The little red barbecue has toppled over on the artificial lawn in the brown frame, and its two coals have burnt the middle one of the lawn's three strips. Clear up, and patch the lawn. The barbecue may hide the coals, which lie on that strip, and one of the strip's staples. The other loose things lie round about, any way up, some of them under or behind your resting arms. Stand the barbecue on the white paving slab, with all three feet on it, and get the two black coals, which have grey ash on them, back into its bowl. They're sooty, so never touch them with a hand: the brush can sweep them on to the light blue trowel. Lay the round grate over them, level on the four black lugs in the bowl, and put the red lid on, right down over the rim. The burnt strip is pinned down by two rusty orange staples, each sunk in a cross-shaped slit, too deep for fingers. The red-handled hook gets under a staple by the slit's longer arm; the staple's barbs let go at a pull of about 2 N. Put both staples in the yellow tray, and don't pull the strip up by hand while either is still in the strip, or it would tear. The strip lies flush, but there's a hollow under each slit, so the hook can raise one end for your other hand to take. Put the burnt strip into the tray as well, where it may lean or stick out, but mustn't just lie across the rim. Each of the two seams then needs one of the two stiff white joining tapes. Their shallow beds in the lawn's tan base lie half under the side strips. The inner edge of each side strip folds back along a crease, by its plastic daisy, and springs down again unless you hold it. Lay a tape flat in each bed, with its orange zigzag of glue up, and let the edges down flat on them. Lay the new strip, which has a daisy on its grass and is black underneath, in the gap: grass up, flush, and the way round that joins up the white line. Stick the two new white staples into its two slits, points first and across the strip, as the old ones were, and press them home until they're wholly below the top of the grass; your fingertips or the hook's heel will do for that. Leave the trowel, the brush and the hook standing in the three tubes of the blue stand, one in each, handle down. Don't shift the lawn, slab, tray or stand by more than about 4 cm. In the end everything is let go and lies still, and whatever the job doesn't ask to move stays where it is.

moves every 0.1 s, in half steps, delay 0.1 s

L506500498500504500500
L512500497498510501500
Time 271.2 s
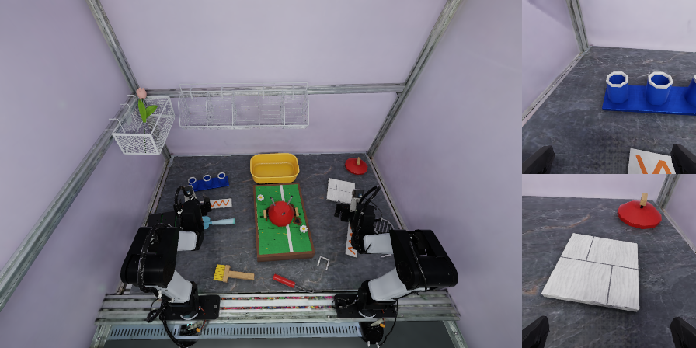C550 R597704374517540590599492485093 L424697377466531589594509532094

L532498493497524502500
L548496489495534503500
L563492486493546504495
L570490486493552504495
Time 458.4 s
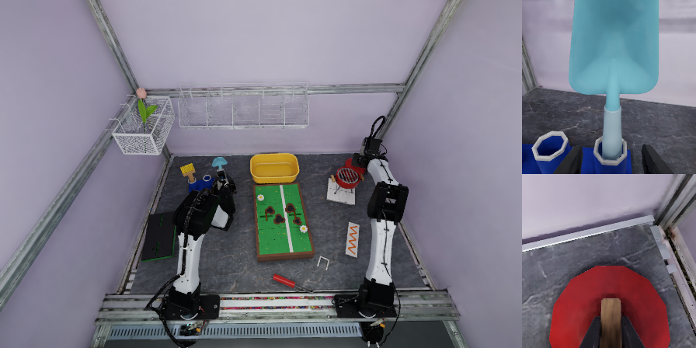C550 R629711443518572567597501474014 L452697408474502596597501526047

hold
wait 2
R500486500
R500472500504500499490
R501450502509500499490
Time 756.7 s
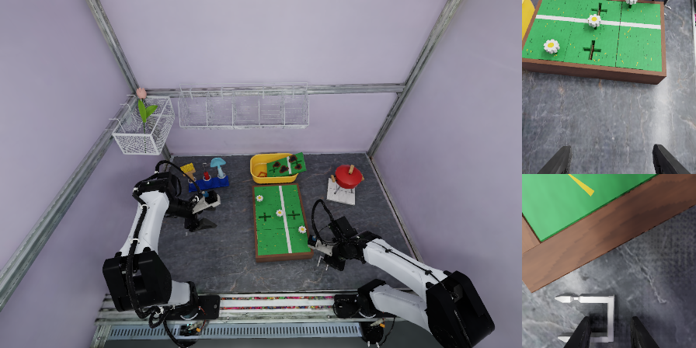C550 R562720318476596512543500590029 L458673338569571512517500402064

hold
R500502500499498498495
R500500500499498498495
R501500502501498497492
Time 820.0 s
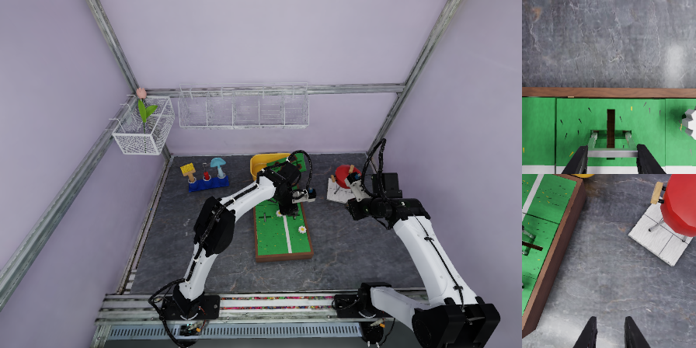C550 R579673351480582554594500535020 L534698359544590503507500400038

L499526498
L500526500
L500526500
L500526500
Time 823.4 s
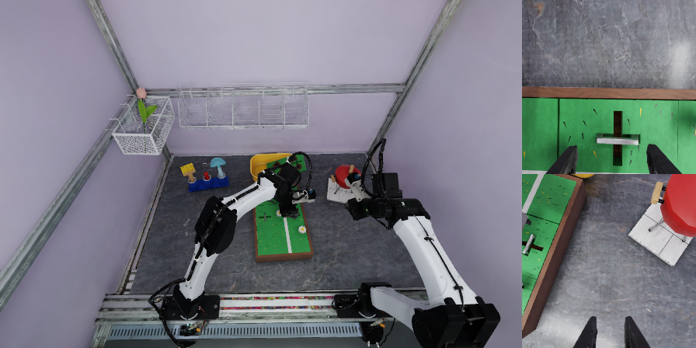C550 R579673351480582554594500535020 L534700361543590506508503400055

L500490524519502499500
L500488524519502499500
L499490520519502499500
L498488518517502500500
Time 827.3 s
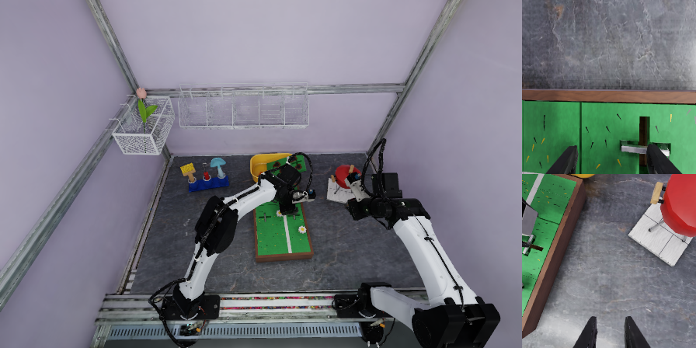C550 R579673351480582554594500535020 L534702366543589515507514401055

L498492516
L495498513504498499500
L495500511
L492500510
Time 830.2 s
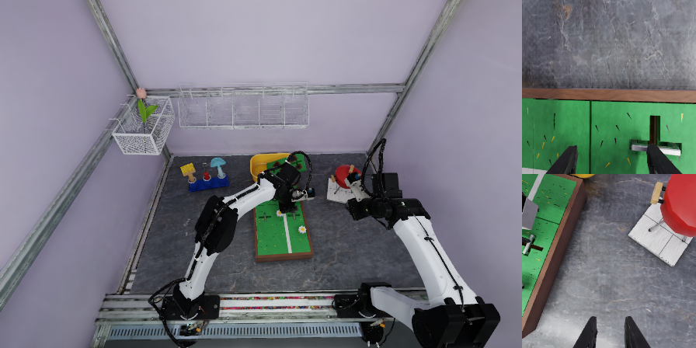C550 R579673351480582554594500535020 L534702368543589517507516401055

L503498486493502497500
L501498487494502499500
L501498487494502499500
L501498487494502499500
L501498487494502499500
L501498487494502499500
L500498490
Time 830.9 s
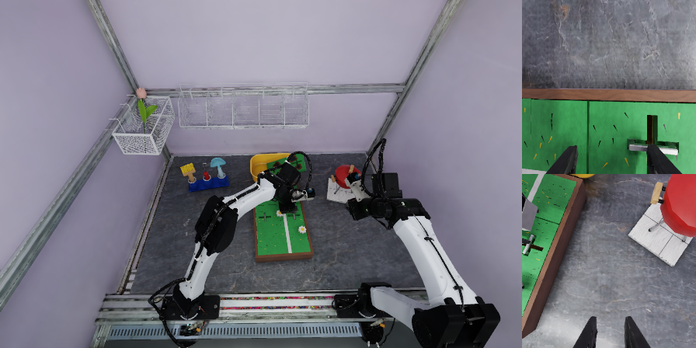C550 R579673351480582554594500535020 L534702367543589516507514401055

L502496492
L501496494
L501496497
L502496499
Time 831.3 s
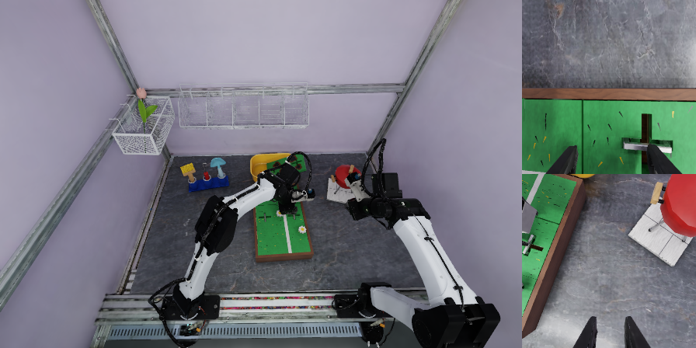C550 R579673351480582554594500535020 L534702366543589514506512401055

L502496499
L502496499
L502496499
L502496499
L502494499
L502496499
L502494499
L503498501
L501504502498500501500
L502506503
L502510503
L504514507498500501500
L504518507
L504522507497500502500
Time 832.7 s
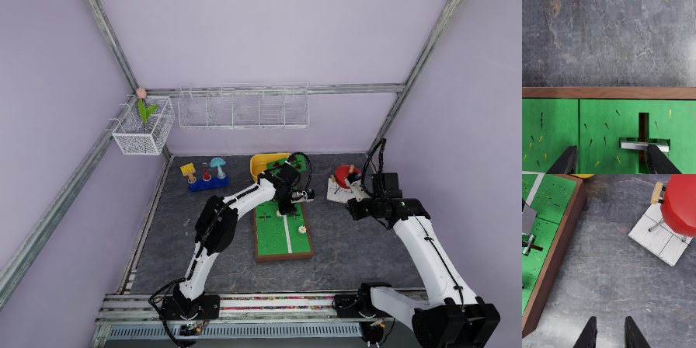C550 R579673351480582554594500535020 L533703366542590513506511401055

L504520507
L504520507
L502522506498500504500
L502520506
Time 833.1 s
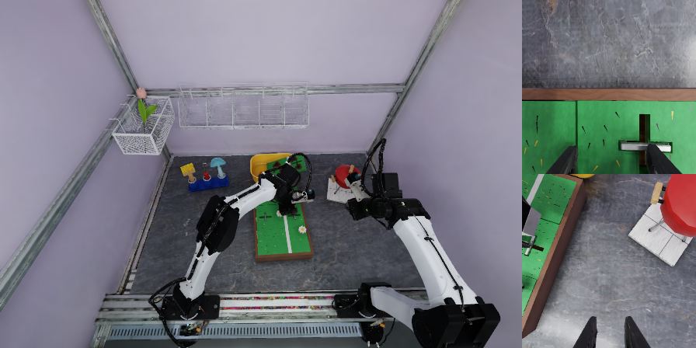C550 R579673351480582554594500535020 L534704366542590512506510401055

L502518506
L502512506
L502508506
L502508506
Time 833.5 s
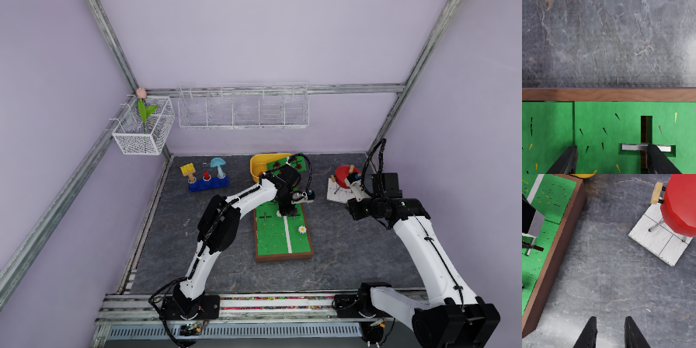C550 R579673351480582554594500535020 L534706366541590511506510401055

L502508506
L502508506
L502508506
L501508504
L499506503
L499504503
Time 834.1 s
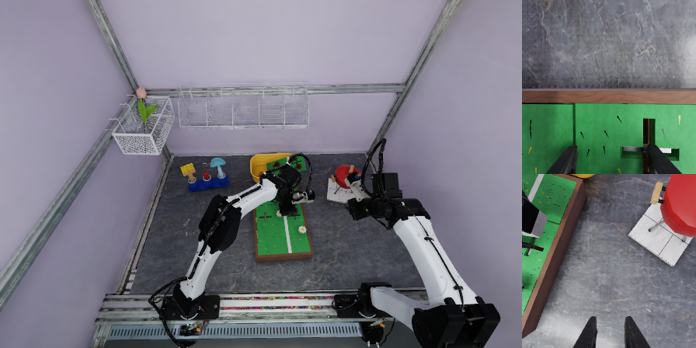C550 R579673351480582554594500535020 L534706366541591511506509401055

L499504503
L499504503
L499504503
L499504503
L498504501
L498504501
L498504501
L498504501
L498504501
L498498501
L498490501
L498482501
L498472501
L497454499
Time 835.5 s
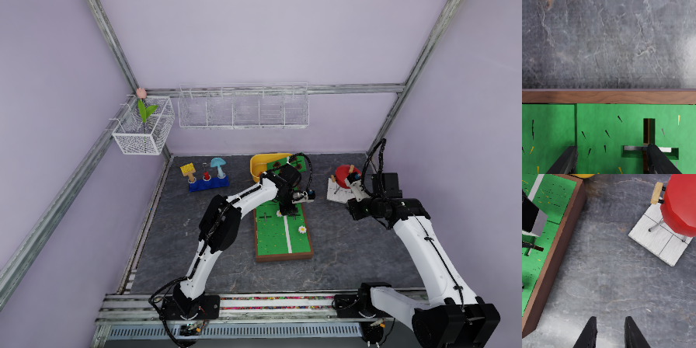C550 R579673351480582554594500535020 L534705366541591511506509401055

L497440499
L493428497
L489424495500498500500
L461436485498488501500
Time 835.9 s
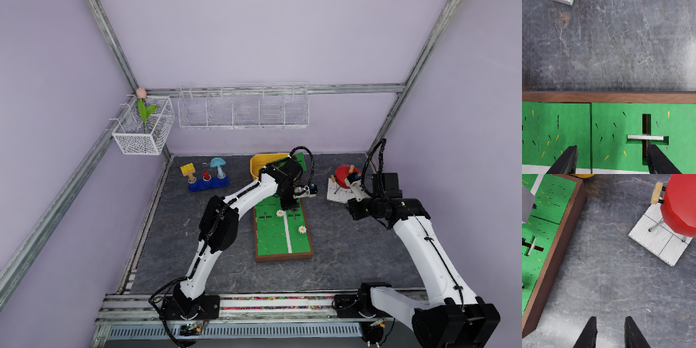C550 R579673351480582554594500535020 L535696367542590512506511401055

L435444479496478501500
L411444476496468498500
L403426481503462493500
L409420487508462490500
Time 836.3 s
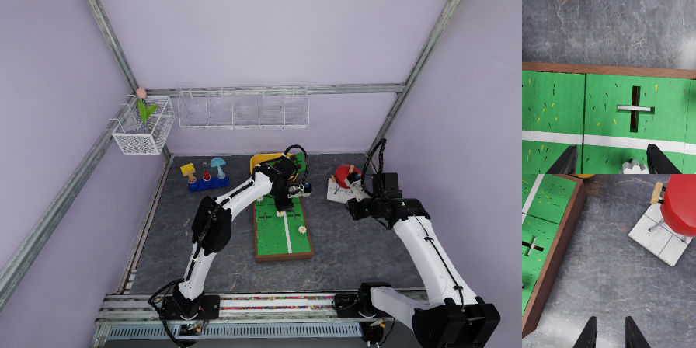C550 R579673351480582554594500535020 L526694364538592511514506401055

L417426491510460486500
L418438493510460486500
L417448491508460487500
L415450492509460489500
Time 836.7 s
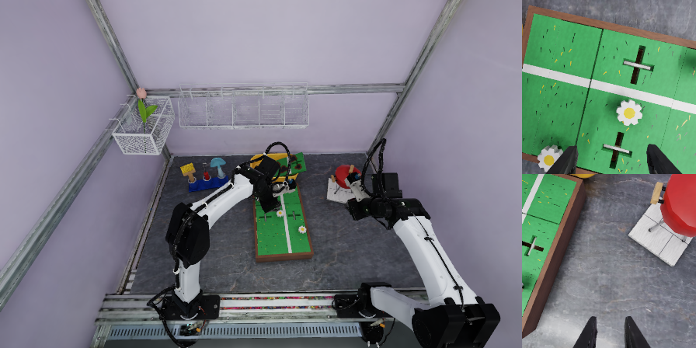C550 R579673351480582554594500535020 L511687361538591518532505405055

L415448492511460488500
L414450491511460488500
L413452489511460488500
L413454489509460489500
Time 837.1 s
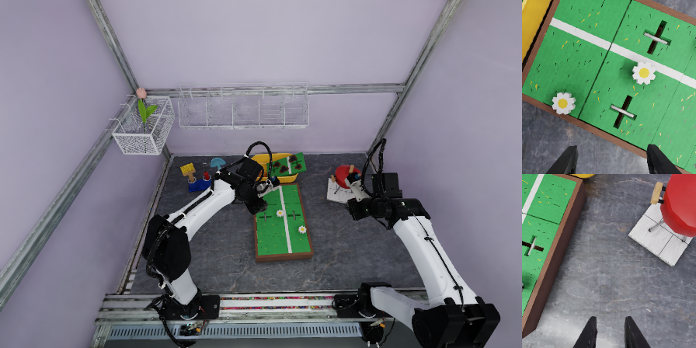C550 R579673351480582554594500535020 L497683359536590526549505413055

L414458488510460490500
L412462487510460490500
L409466484510460490500
L409468484510462490500
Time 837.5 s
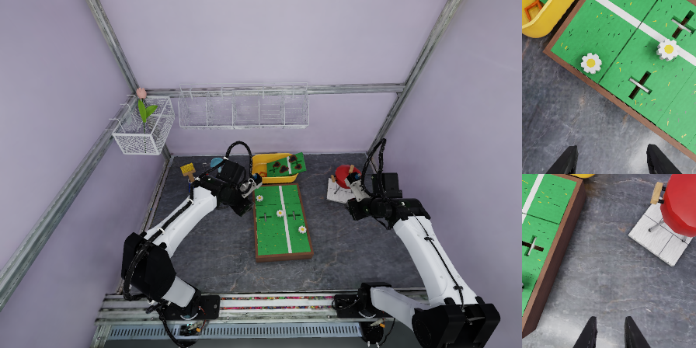C550 R579673351480582554594500535020 L484679356534588534565505424055

L409470484509462492500
L411472483509462492500
L416478480507464493500
L415482475506464491500
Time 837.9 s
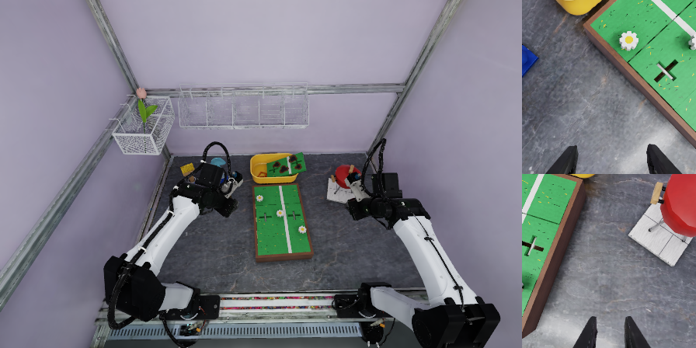C550 R579673351480582554594500535020 L469676355529586543579504438055

L420484475506468491500
L435486476504474492500
L451488478504478492500
L462492480504484492500
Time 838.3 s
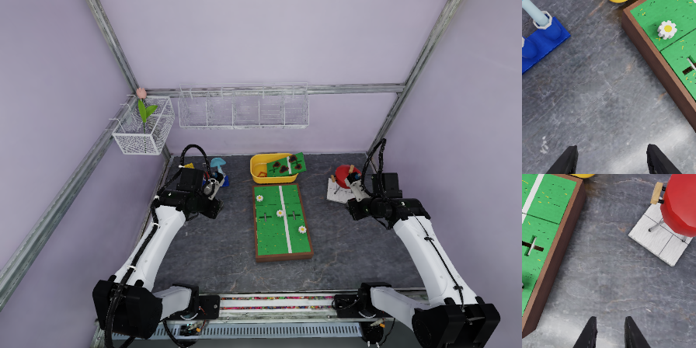C550 R579673351480582554594500535020 L456674353523584549588503453055

L465494480503484493500
L473492482504488495500
L482492484504490495500
L483494482505492494500
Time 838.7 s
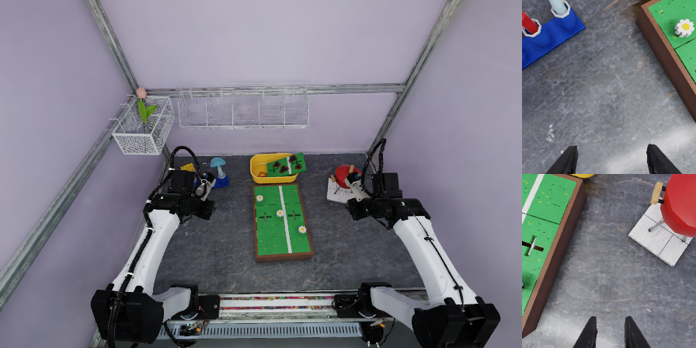C550 R579673351480582554594500535020 L450674352521584550591502459055

L482494484505492494500
L483492485507492496500
L489490488505494497500
L491492487505494497500
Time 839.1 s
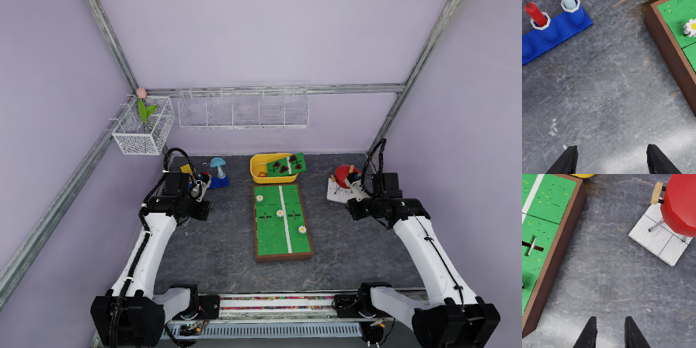C550 R579673351480582554594500535020 L447674351519583552593501464055

L489492488505494497500
L492492488505496497500
L497492488505498497500
L502494489
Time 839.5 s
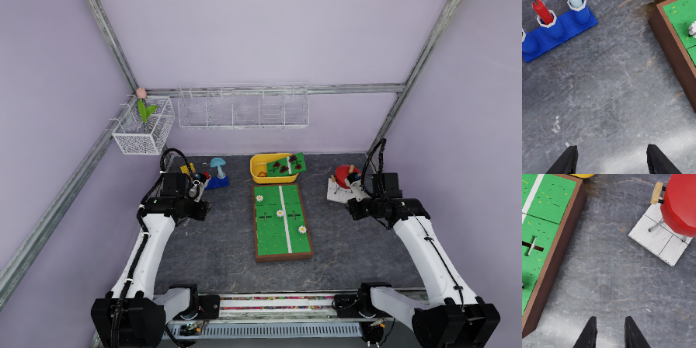C550 R579673351480582554594500535020 L445674351519583552594501466055

L502494489
L502494489
L502492489
L500492490
L500492490
L500492490
L502492489
L502492489
L502494492
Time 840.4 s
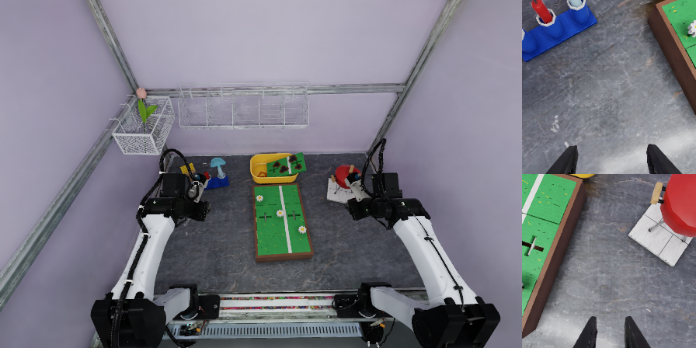C550 R579673351480582554594500535020 L446674350519583552594500466055

L501496494
L501498494
L502498496
L501498494
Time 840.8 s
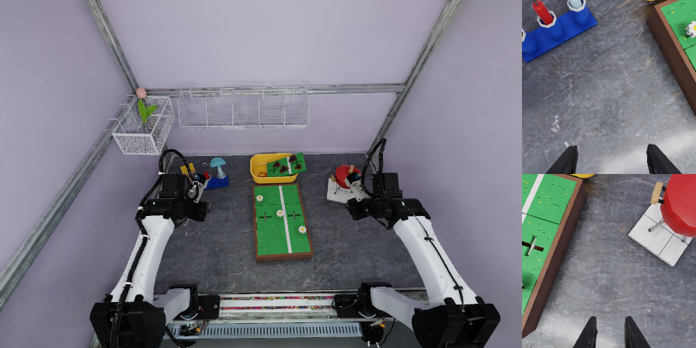C550 R579673351480582554594500535020 L446673350519583553594500466055

L501498494
L502498496
L502498496
L502498496
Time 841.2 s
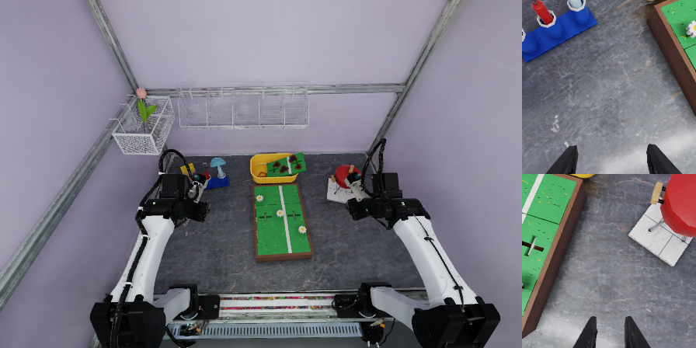C550 R579673351480582554594500535020 L446673350519583553594500466055

L502496496
L502498496
L502496496
L501496494
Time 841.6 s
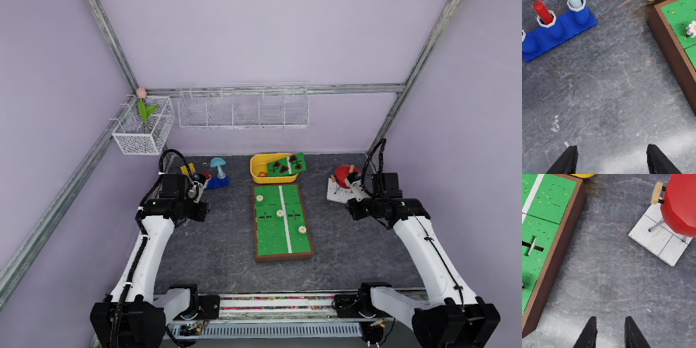C550 R579673351480582554594500535020 L446673350519583553594500466055

L502498496
L502498496
L502496496
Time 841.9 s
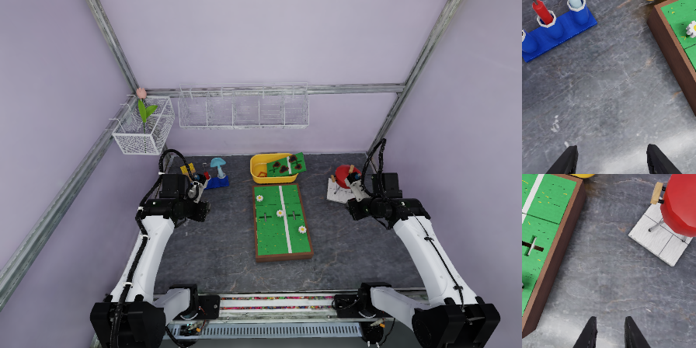C550 R579673351480582554594500535020 L446673350519583553594500466055

L501496494
L502498496
L502498496
L502496496
L502496496
done
